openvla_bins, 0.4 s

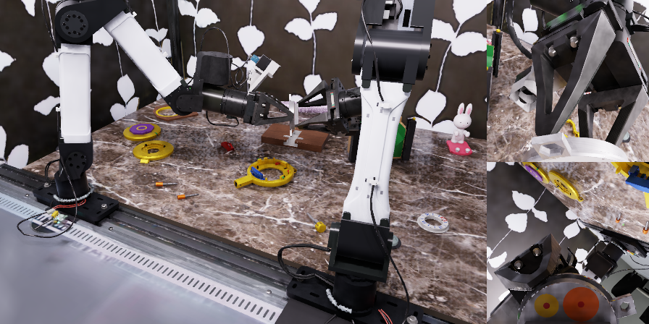R 128 -102 917, -87 16 46, -4 91 -41, 52. L 97 -101 925, 97 23 -11, -15 16 -98, 68. Camera 527, -1 -88 -48

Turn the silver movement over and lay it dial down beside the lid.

128 128 128 127 128 128 101 128 128 128 128 129 126 222
